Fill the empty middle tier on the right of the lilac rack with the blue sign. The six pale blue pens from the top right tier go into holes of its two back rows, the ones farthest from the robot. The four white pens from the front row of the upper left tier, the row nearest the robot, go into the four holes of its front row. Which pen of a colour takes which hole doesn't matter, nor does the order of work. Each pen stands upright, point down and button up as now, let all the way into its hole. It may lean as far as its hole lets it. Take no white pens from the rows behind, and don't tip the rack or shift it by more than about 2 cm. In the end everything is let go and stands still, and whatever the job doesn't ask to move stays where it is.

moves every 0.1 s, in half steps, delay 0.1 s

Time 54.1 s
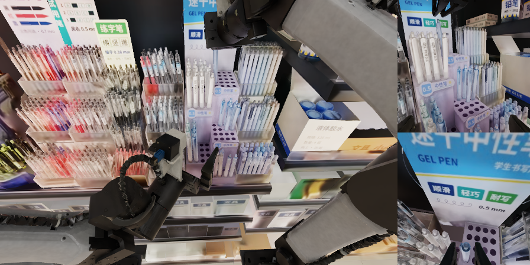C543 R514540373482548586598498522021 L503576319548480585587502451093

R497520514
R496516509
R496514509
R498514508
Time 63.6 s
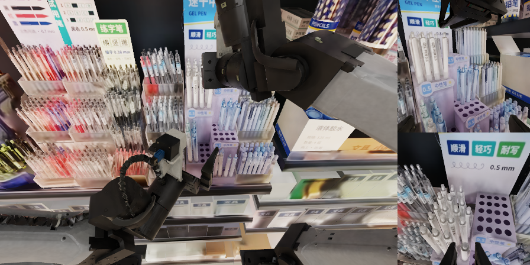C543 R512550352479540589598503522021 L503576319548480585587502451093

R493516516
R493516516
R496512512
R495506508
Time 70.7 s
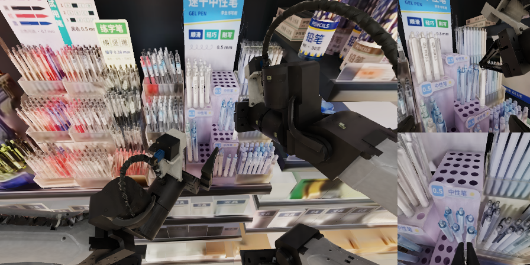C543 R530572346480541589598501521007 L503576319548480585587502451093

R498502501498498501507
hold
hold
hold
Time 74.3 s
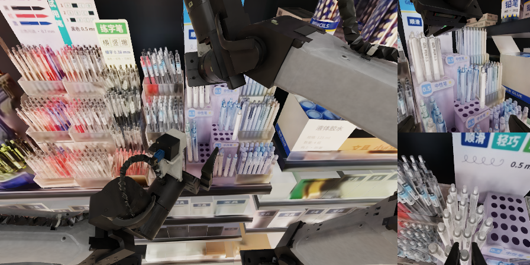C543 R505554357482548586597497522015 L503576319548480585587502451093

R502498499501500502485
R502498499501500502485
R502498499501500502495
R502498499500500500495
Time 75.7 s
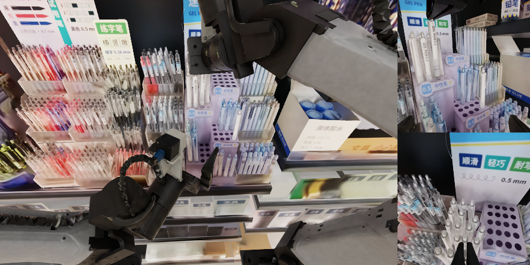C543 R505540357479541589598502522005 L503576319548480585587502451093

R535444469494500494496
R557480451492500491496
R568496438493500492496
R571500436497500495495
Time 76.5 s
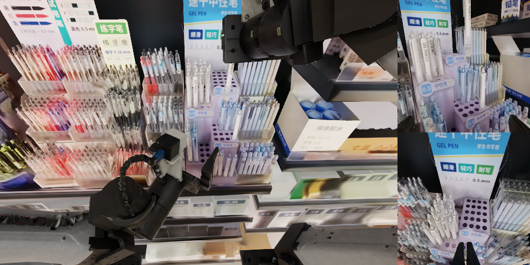C543 R523538344483543589598499519005 L503576319548480585587502451093

R503572501503494501495
R495564508505494504495
R496552509507494508495
R496542509510496508495
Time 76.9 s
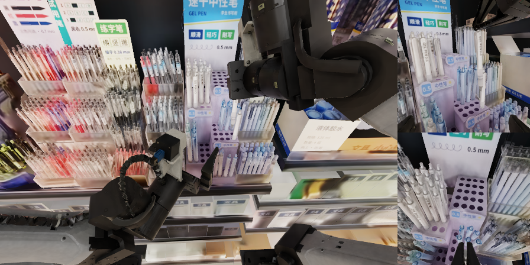C543 R525555344484546587598497520005 L503576319548480585587502451093

R494520506510496508495
R491512505510496508495
R491506505510496508495
R495512503507496508495
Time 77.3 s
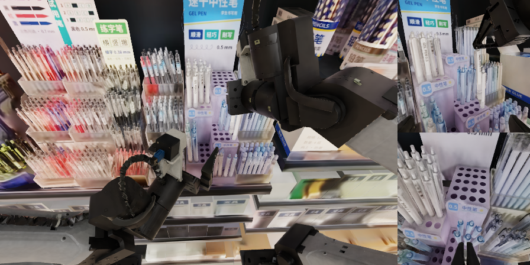C543 R525562345483545588598498520005 L503576319548480585587502451093

R494510501506496506495
R494504501506496506495
R493498500505496504495
R493498500505496504495
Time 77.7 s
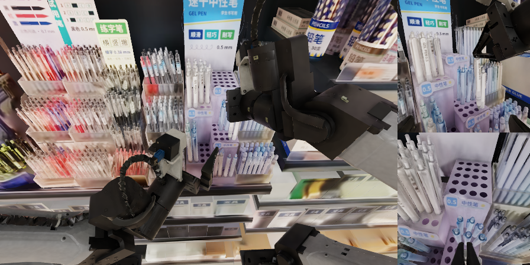C543 R525566345482544588598498521005 L503576319548480585587502451093

R493500500505498504495
R495504499
R495504499
R496496500
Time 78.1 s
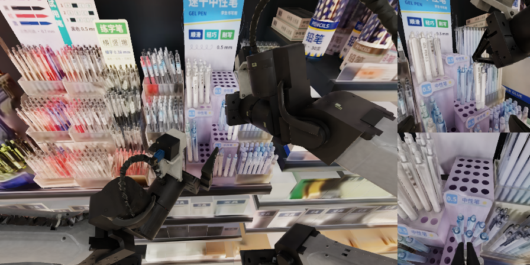C543 R525568345482544588598498521005 L503576319548480585587502451093

R496492498
R496488498
R496488498
R496490498
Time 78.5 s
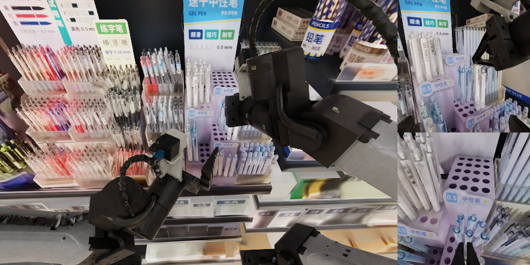C543 R525568345482543588598499521005 L503576319548480585587502451093

R496490498
R497490499
R497492499
R497496499
R497496499
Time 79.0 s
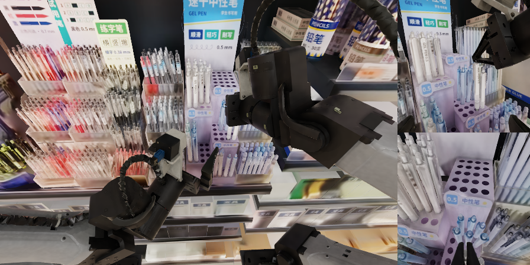C543 R525567345481542589598499521005 L503576319548480585587502451093

R498496501
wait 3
R501506497501500502495
R501514497504500502495
R503524498502500503495
R503534501498500504495
R502530503
R499524503
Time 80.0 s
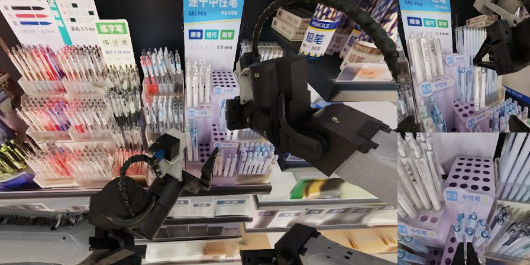C543 R525570345480541589598500522005 L503576319548480585587502451093

R501518502497500502514
R501512502497500502510
R501510502497500502507
R503512501
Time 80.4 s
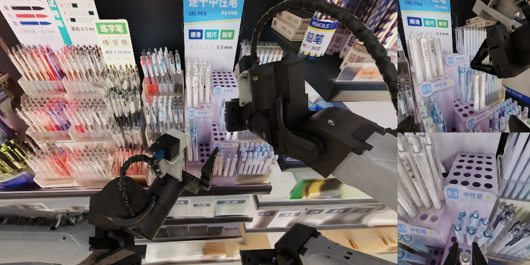C543 R525571345479541589597501522015 L503576319548480585587502451093

R503512501
R503512501
R503510501
R500486500
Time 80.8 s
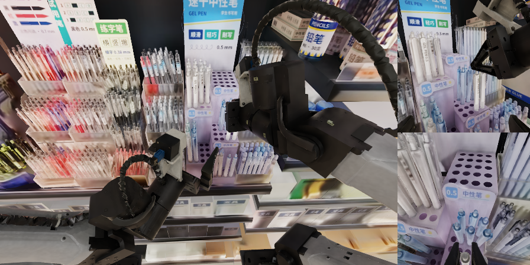C543 R525572345479542589598502522015 L503576319548480585587502451093

R500460500
R479434501498500497500
R462416502497500495500
R434416503492502491500
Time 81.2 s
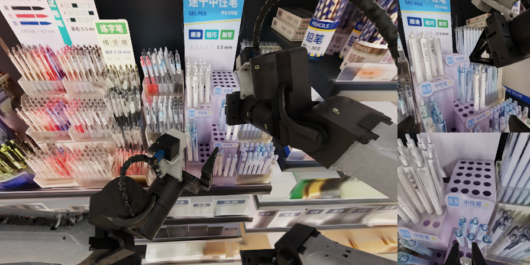C543 R522563346478540589597503523015 L503576319548480585587502451093

R419426502487504487500
R423438505487508487500
R436446506490510487500
R466470521493512488500
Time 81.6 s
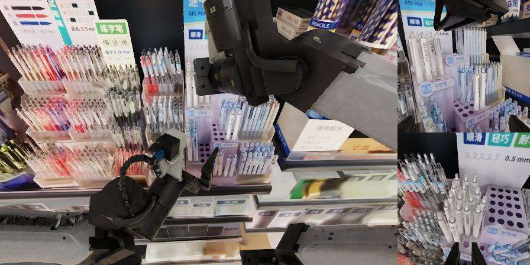C543 R506551348475544586596502526015 L503576319548480585587502451093

R485488530495512489500
R499504529495510489500
R506514525497508490500
R508514521498506492500
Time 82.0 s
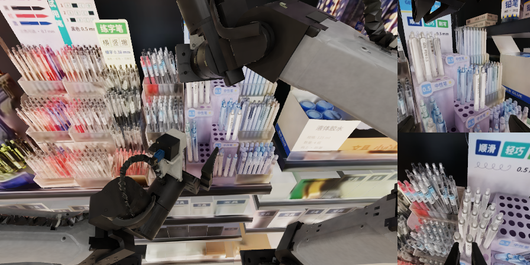C543 R500549352479547586597500524015 L503576319548480585587502451093

R506514517501504495500
R502516515
R498520515
R498518515
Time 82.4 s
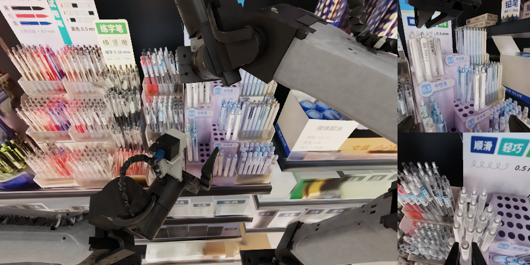C543 R501550354481547586598500522015 L503576319548480585587502451093

R496514516
R494516518
R494514513499498494500
R494514509499498494500
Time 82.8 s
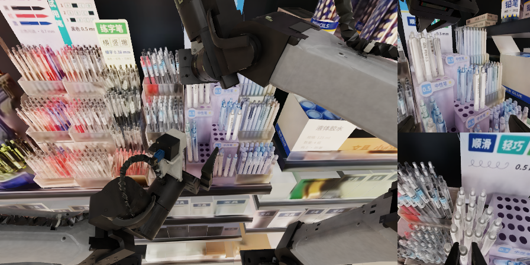C543 R501552356481546587598501521015 L503576319548480585587502451093

R496510505499498494500
R498508504499498494500
R498508504499498494500
R498508504499498494500
R498508504499498494500
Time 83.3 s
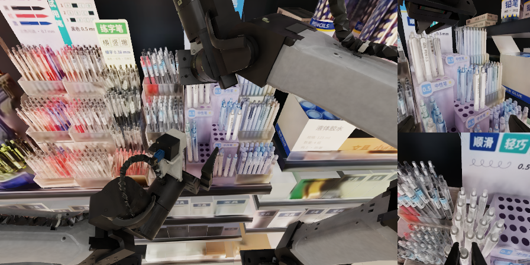C543 R501553357481547586598500522015 L503576319548480585587502451093

R498504501
hold
hold
hold
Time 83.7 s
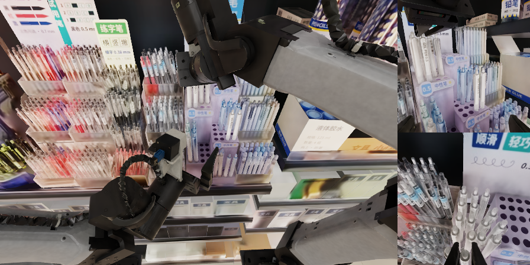C543 R500554357481548586597498522015 L503576319548480585587502451093

R502498499500502500485
R502498499500502500485
R502498499500502500495
R502498499500502500496
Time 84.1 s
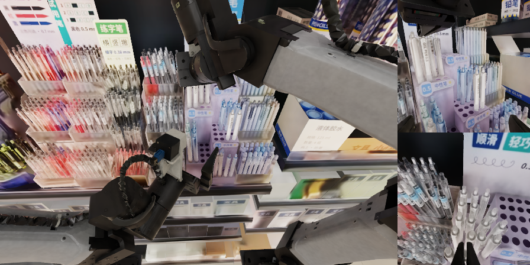C543 R500554357481548586597498522005 L503576319548480585587502451093

hold
R502494496503502501496
R503492493507502503496
R505480492508502505496
R506470491510502505496
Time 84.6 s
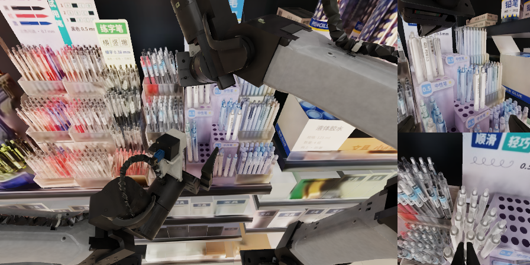C543 R501554357482548586598498522005 L503576319548480585587502451093

R506452491510500505496
R506436491509500506496
R509410492509500506496
R508404493507500503496
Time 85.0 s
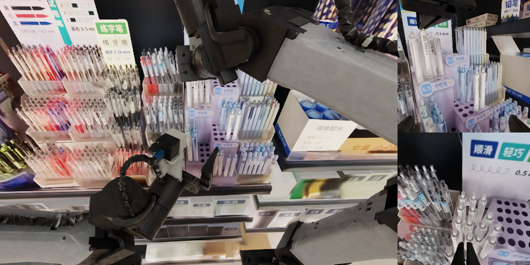C543 R501548357481545587598499522005 L503576319548480585587502451093

R518426484
R533452473496500493496
R555484455495500491496
R569498444496500493496
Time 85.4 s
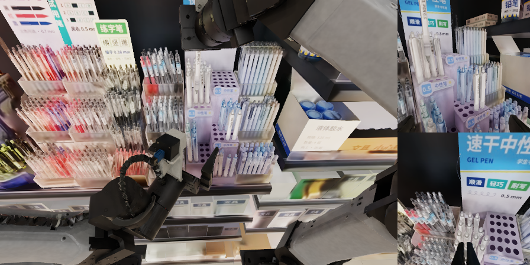C543 R503533355479541589598502522005 L503576319548480585587502451093

R570504441
R571516443501500497496
R564532452
R544568473
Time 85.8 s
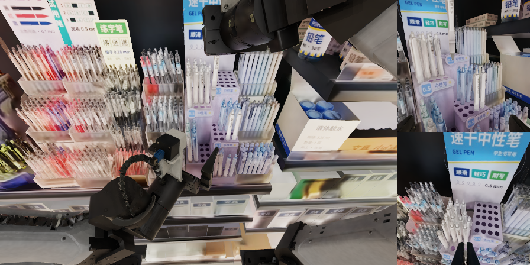C543 R513533346481542589598501521005 L503576319548480585587502451093

R525578492503498498495
R509574506505496501495
R498568513508496505495
R497554514511496510495
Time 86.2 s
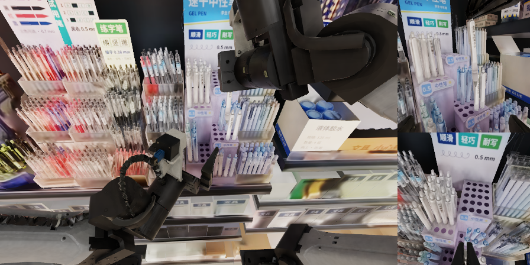C543 R520549343484546587598496520005 L503576319548480585587502451093

R495548510512496512495
R494526509512496512495
R492516507512494512495
R492512507511496510495
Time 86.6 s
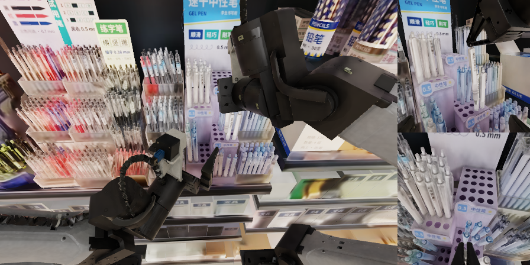C543 R521559344484546587598496520005 L503576319548480585587502451093

R496518505510496508495
R495518503507496508495
R495514503507496508495
R494504501507496508495
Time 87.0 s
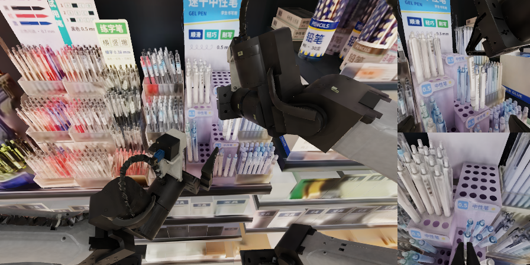C543 R521564345483545588598497520005 L503576319548480585587502451093

R494504501506496506495
R496506500506496506495
R497510499506496506495
R497512499505498504495
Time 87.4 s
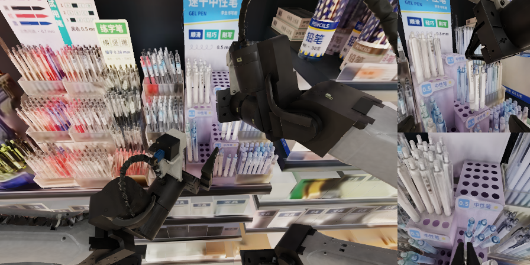C543 R520566345482544588598498521005 L503576319548480585587502451093

R497504499506498506495
R497500499505498504495
R497498499505498504495
R497496499506498506495
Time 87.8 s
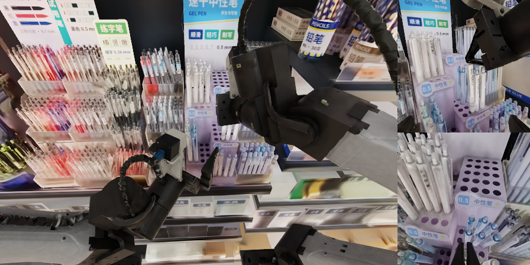C543 R520567345482544588598498521005 L503576319548480585587502451093

R497496499505498504495
R497496499505498504495
R497496499505498504495
R497496499
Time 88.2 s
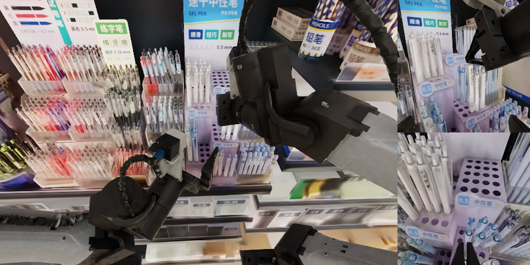C543 R520567345482543588598499521005 L503576319548480585587502451093

hold
hold
hold
hold
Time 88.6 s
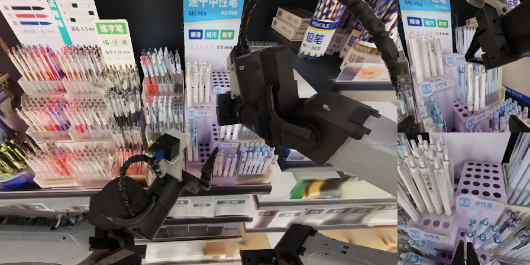C543 R520567345481541589598500521005 L503576319548480585587502451093

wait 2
R503512501
R506522499497500499495
R507528500496500500495
R507526503495500503495
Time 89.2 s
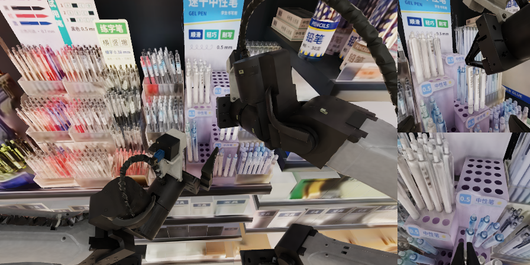C543 R521569345481542588598499522005 L503576319548480585587502451093

R502520503
R501516502
R501508502499500503514
R501504502499500503510
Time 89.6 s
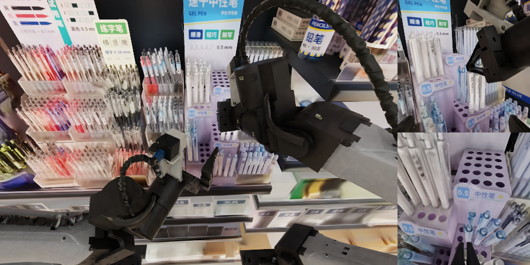C543 R521572345480544588598500522006 L503576319548480585587502451093

R501502502499500503507
R501500502
hold
hold
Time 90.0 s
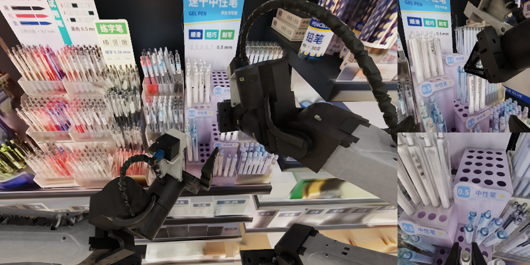C543 R521572345479544588597501523015 L503576319548480585587502451093

hold
R502478499500502500507
R502456499500502500507
R481432500499502498505
R463418504497502495500
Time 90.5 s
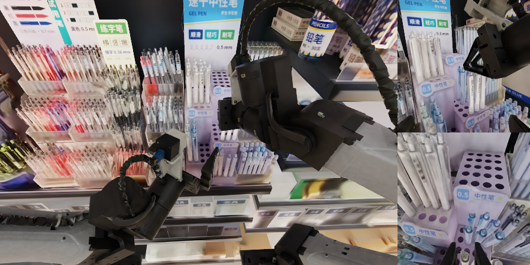C543 R521569346479543588597502522021 L503576319548480585587502451093

R433420506492502491500
R419430505487504487500
R419438505488508488500
R430446505491510489500
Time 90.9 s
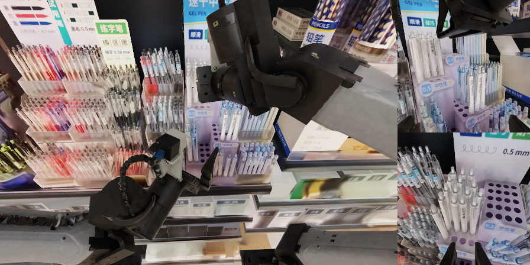C543 R504551348476544586596501527021 L503576319548480585587502451093

R460472519493512488500
R482490532494512490500
R498506532495510491500
R502516527496508493500
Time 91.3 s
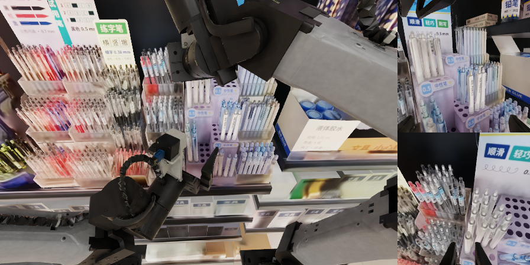C543 R496547351478546586597500525021 L503576319548480585587502451093

R503520520499506494500
R500520516
R497522518
R497524518
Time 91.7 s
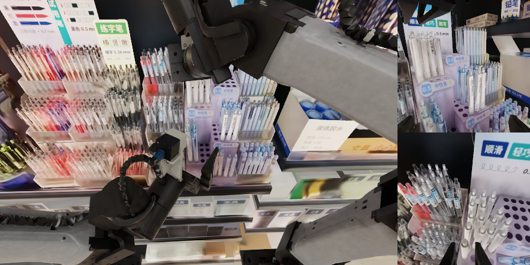C543 R497550354481547586597499523021 L503576319548480585587502451093

R494520518
R493522519
R490524518
R492520514
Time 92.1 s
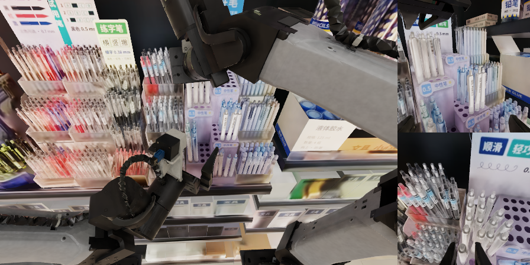C543 R497551355481546587598499522021 L503576319548480585587502451093

R492518510
R492514507
R494512506
R494512506
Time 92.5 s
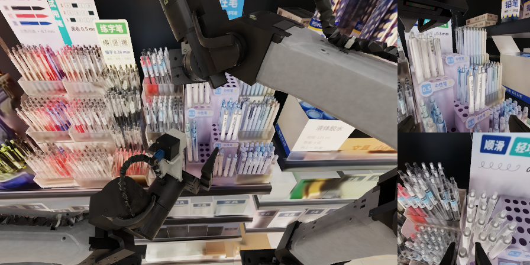C543 R497552356481546587598499522021 L503576319548480585587502451093

R496512505
R496512505
R498506504
hold
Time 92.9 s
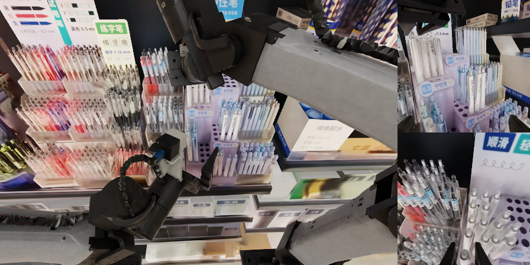C543 R496553357482547586598498522021 L503576319548480585587502451093

hold
hold
hold
R502498499500500500478
R502498499500500500478
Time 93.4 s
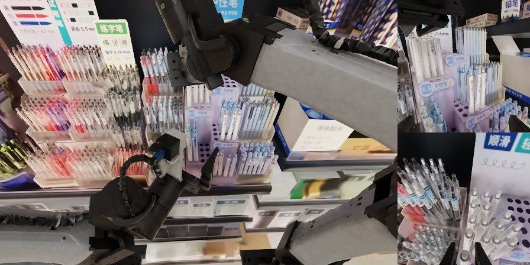C543 R496554357482547586597497522008 L503576319548480585587502451093

R502498499500500500493
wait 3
R501494495502500503496
R502492492506500506496
R504480491508500505496
R504470488509500506496
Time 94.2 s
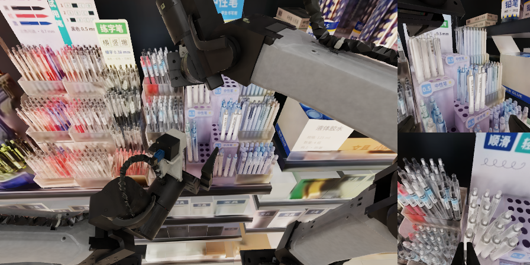C543 R496553357482547586597497522005 L503576319548480585587502451093

R506454491509502506496
R506438491509502506496
R506410491509502506496
R506402491507502503496
